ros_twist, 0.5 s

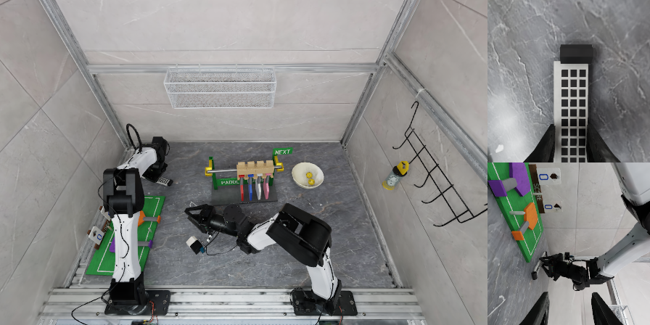R 248 148 150, 31 95 -4, 1 4 100, 43. L 506 383 17, 15 40 -90, 94 -35 0, 30. Camera -128 -44 890, 64 0 -77, 0 -100 0

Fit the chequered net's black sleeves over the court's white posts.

right_twist: {linear: {x: 0.000, y: 0.000, z: 0.000}, angular: {x: 0.00, y: 0.00, z: 0.00}}
right_gripper: {position: 0.044}
left_twist: {linear: {x: -0.018, y: -0.008, z: 0.081}, angular: {x: 0.00, y: 0.00, z: 0.00}}
left_gripper: {position: 0.000}
